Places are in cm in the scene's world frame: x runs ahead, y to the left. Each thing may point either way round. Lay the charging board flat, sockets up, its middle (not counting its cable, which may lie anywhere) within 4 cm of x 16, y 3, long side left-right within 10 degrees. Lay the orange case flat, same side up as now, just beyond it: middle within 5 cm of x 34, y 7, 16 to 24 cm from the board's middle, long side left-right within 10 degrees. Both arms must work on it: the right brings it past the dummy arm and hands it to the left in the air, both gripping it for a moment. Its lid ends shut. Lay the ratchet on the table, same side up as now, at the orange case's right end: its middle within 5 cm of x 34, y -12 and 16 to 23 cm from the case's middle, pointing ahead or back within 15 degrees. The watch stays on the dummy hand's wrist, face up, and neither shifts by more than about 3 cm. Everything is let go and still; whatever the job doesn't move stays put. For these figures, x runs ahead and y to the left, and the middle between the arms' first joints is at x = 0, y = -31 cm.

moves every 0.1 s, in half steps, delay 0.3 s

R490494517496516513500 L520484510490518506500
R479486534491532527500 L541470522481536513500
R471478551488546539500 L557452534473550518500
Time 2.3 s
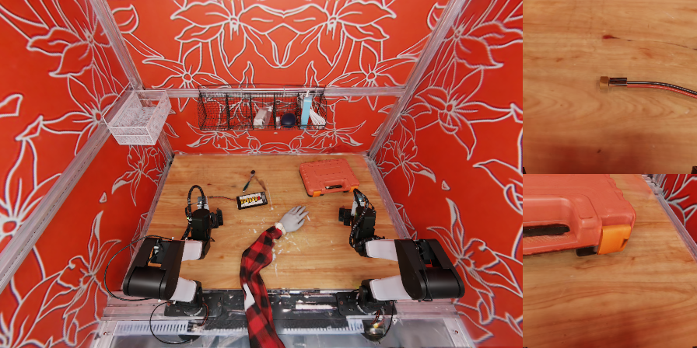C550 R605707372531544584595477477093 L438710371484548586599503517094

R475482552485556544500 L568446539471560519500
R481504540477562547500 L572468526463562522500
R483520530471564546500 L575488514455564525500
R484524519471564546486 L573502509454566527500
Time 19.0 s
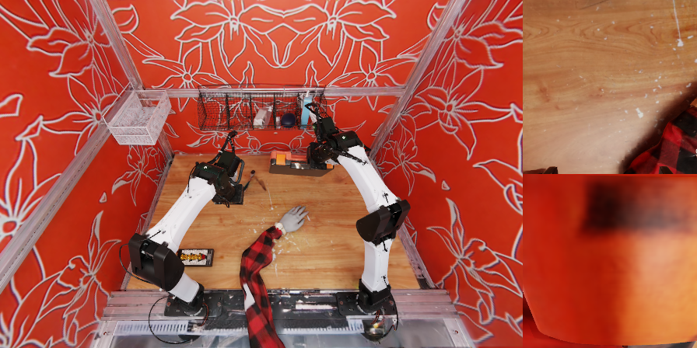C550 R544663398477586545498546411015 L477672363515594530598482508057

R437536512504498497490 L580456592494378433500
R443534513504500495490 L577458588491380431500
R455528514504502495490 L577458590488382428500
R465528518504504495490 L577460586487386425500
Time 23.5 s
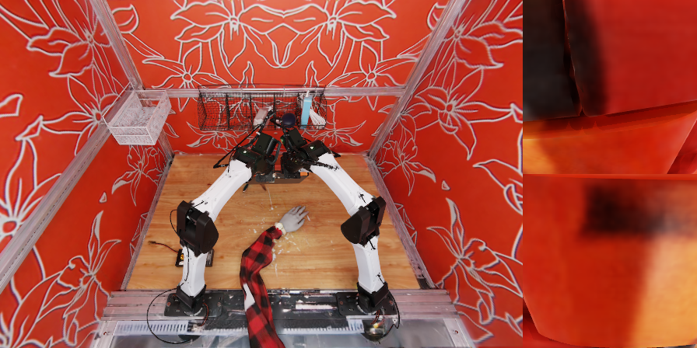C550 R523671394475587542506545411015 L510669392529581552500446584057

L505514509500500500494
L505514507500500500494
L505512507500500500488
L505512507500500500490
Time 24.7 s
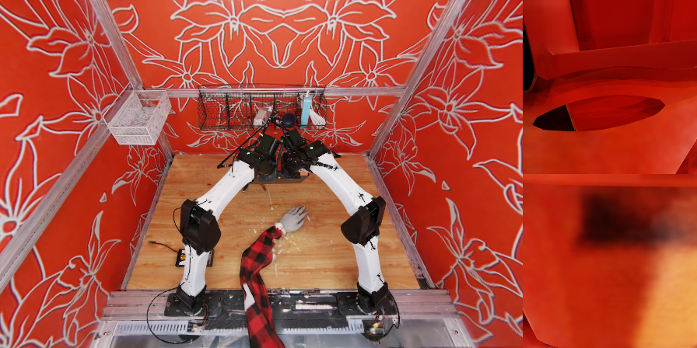C550 R524672394475587542506545411015 L513672394530580552501445583017

R499492497 L493498501
R500492500 L493498501
R500492500 L493498501
R501492498 L493498501
R499492497 L493498501
R500492500 L495498502
R500492500 L495498502
R502492501 L496498503
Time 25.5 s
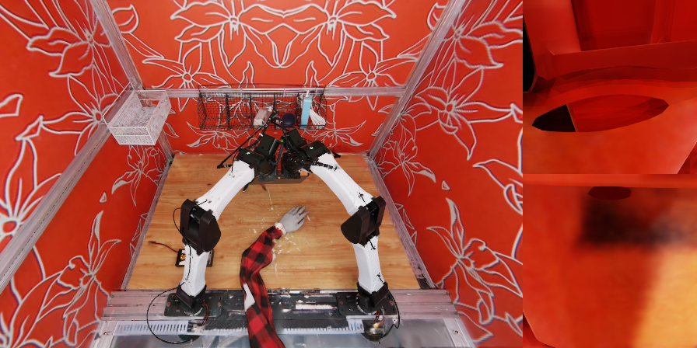C550 R523672394475587542506545411015 L512672393529580552501445584017

R502492501 L496498503
R502492501 L496498503
R502492501 L496498503
R502492501 L496498503
R502492501 L496498503
R502492501 L496498503
R500492500 L496498503
R522550468478500485490 L509420528530500483490
R543606438454498471490 L519340553556498467490
R566648405431498458490 L523252562583498451490
R584688367409498445490 L529166569609496435490
R582684366409498445525 L525166568608496437490
R582678366411498446525 L522166566606496436490
R587654360412498447537 L509162564605496437490
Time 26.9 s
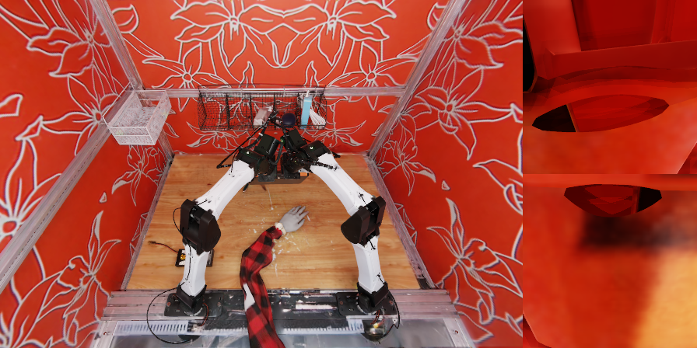C550 R523672394474587542505545411015 L512672393530580552501445584017

R586626362417498447517 L495162557603496438490
R601602355418498449509 L465154541600498439490
R612580354420498450500 L436144527597498440490
R651592351428502447500 L392158512596498444490
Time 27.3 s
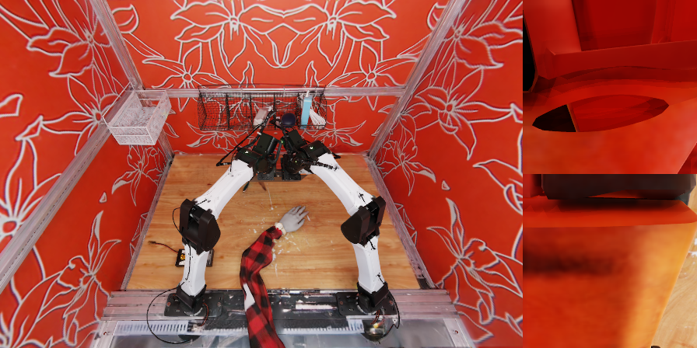C550 R524672392475589538507540409056 L511671396530579554503443582017

R692610350434508439500 L353178501593498449490
R724636366442514432500 L322210488591500459490
R717644394452514435500 L327240481588508469490
R694648416457510442500 L353276474586518479490
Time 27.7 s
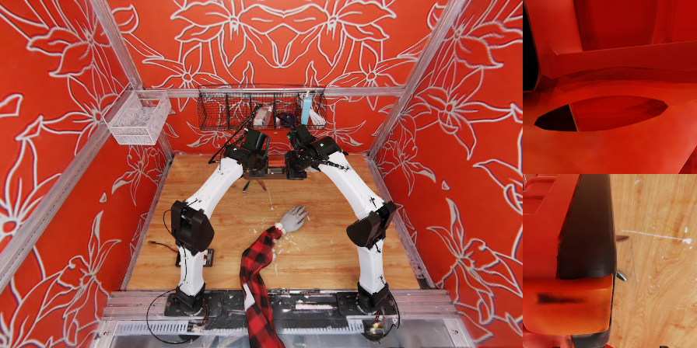C550 R533662383474589539506541409056 L496666395535577553498444583017

R682650421459508447500 L380310469582532486490
R632648428452504452500 L398342467579540489490
R585646430444498460500 L408364469575544492490
R545650433435496464500 L419374479577544493490
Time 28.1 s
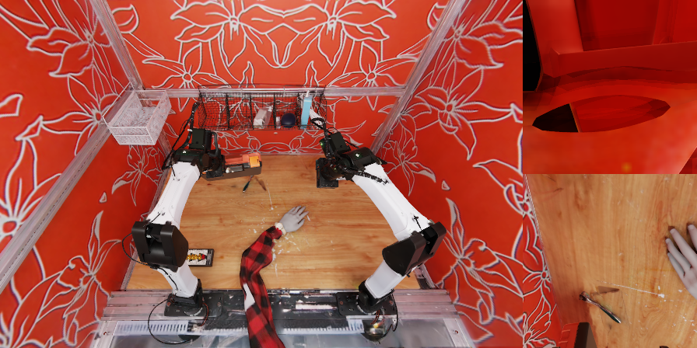C550 R561661378489586549499550413056 L455663390526577558488443581017

R535664428428496465500 L423376490578542495490
R536670420423496465500 L445372503580540499490
R537672418423496465500 L466372515579540498490
R535672417422498465500 L499376530578540495490
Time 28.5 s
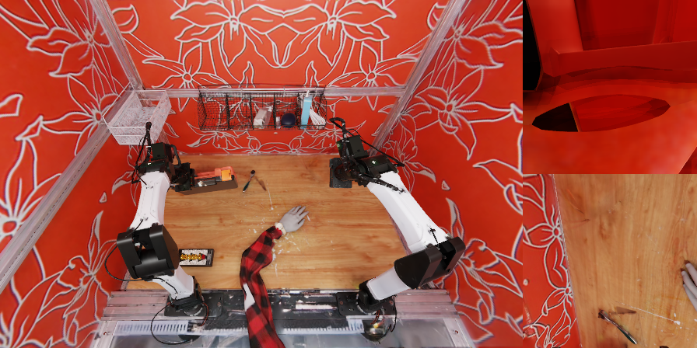C550 R568658379493582557499557418056 L429674380529580552488449585017

R536672415421498466500 L522382537573538491490
R536670415421498466500 L544390548570538487490
R536670415423498467500 L549392555569534486490
R536670415421498466500 L550390562570530489490
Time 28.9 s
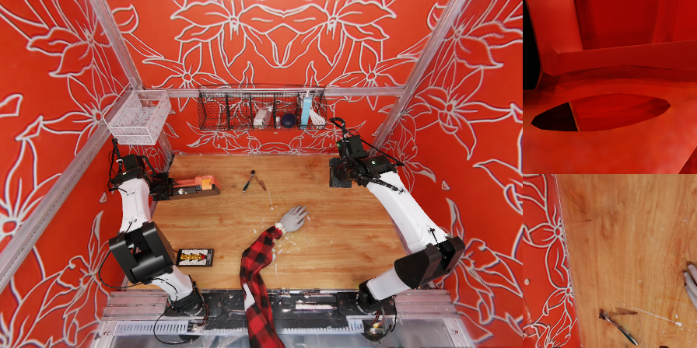C550 R568658380493581558499558418056 L415677374527579554492445583017

R536670415421498466500 L542386565571526492490
R536670415421498466500 L538380558576526494490
R536670415421498466500 L537374549582526495490
R536670415421498466500 L534390525586524497490
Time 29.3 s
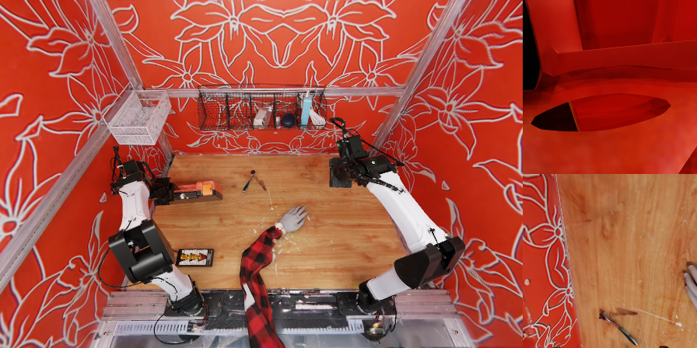C550 R568658380493581558499558418056 L416683373532579552494447585017

R534662416424498468500 L530410501585520499490
R532642420429498473500 L528462469563512499490
R527604424442498479500 L522512449538504496490
R525578430451500481500 L518542440519500493506
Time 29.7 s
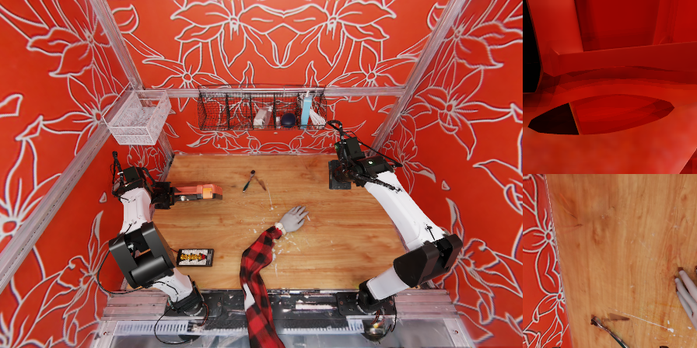C550 R569666378497586550502550414056 L416686371531574560497437578017

R524576432453500482500 L514570434503498493500
R524576432453500482500 L515588427494498495500
R524576432452500484500 L517600428488498497500
R522576431452500484500 L521594443491500496508
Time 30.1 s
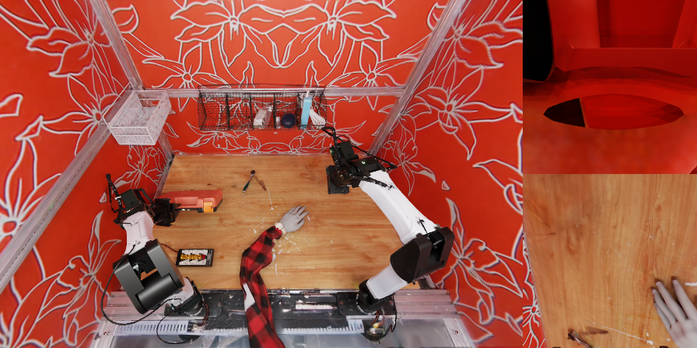C550 R569670378499589546504546411056 L417694360531567567496430571016

R522576431452500484500 L522586455494500495500
R522576431452500484500 L523578467497500492500
R522576431452500484500 L525564481503502490500
R522576431452500484500 L527546495507504490507
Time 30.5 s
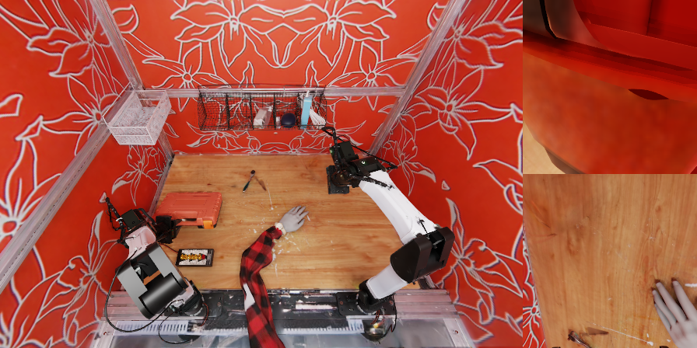C550 R569670378499589546504546411056 L416709349528572564497434575021

R523570433454500485500 L528534502511506490500
R520556439462500486500 L528518502510506489514
R517534446469500490500 L527516500507506490509
R517520451476500491500 L519494483503504490513
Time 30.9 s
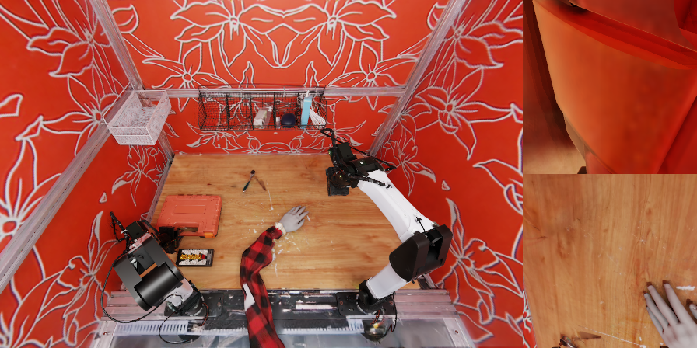C550 R570675376502592539505539408056 L415718346527572564496435576022

R515518454478500491500 L508466470503504495507
R515516456478500491500 L510466474503504495505
R515516456479500492500 L514470485504506495500
R515516456479500492500 L522484495504506495500
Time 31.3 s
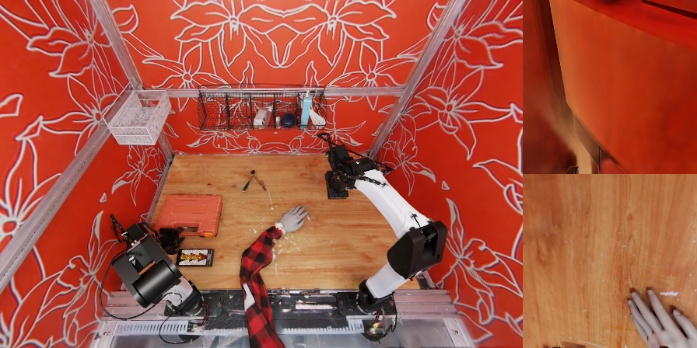C550 R571677374503593536505536407056 L416719344529571564494434575038

R515516456479500492500 L520488501505506494500
R515516456479500492500 L516486503506504496500
R515516456479500492500 L515486505506504496500
R513516460479500492500 L513484506506504496500
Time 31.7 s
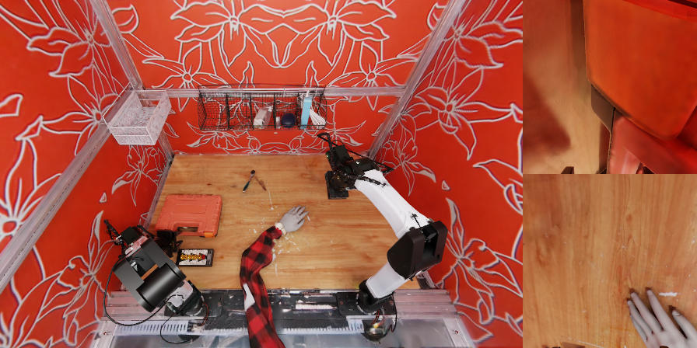C550 R571677374503593536505536407056 L416717342530572563495435576039

R510514465483500494500 L513484506508504497500
R508510470487500496500 L512484508508502497500
R507508477488500497500 L512484508508502497500
R506508478490500497500 L512484508508502497500
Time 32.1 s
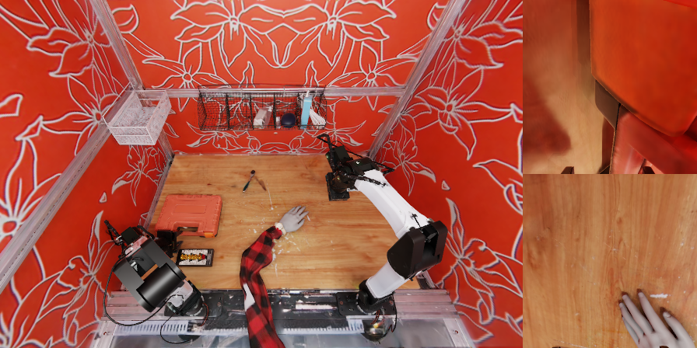C550 R572678372505595532506532405056 L416717341530572563495435576039

R505508480490500497500 L512484508508502497500
R505508480490500497500 L512484508508502497500
R505506480490500497500 L512484508508502497500
R505506480490500497500 L512486508506502496500
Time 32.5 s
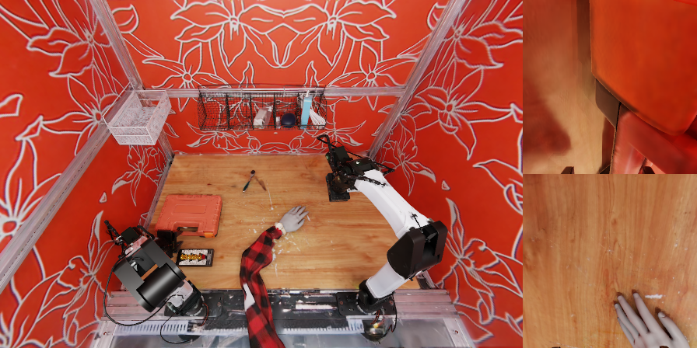C550 R572678371505595531506531405056 L416717341530572563495435576039

R505506480490500497500 L511492505504502495500
R504506482490500497500 L508496502
R504506482490500497500 L506498501
R502506486492500498500 L506500501
